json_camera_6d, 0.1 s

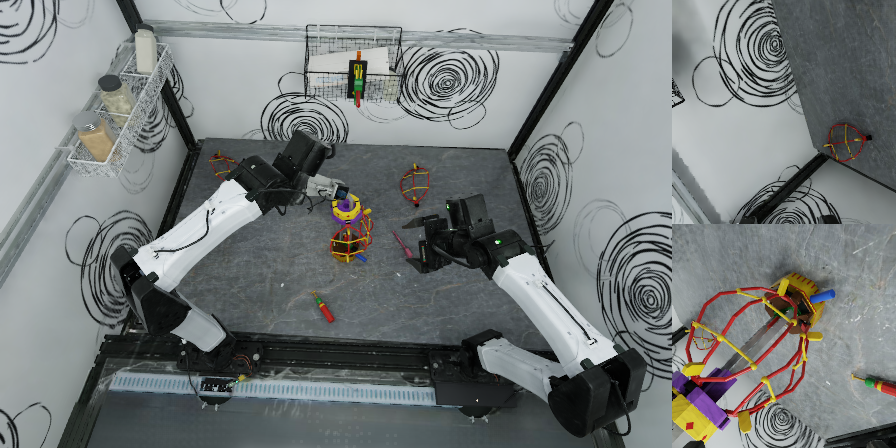R 172 45 834, -54 2 84, 12 99 6, 74. L -87 -120 795, -4 -33 94, -32 90 30, 30. Camera 930, 1 -55 -84
{"right": {"position": [0.172, 0.045, 0.834], "rotation": [0.832, -0.131, 0.538, 0.120, 0.991, 0.056], "gripper": 0.074}, "left": {"position": [-0.087, -0.120, 0.795], "rotation": [0.948, 0.285, 0.142, -0.316, 0.898, 0.305], "gripper": 0.030}}

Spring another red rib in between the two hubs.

{"right": {"position": [0.165, 0.027, 0.825], "rotation": [0.914, -0.266, 0.306, 0.243, 0.963, 0.114], "gripper": 0.075}, "left": {"position": [-0.106, -0.147, 0.807], "rotation": [0.995, 0.009, 0.101, -0.052, 0.898, 0.438], "gripper": 0.030}}
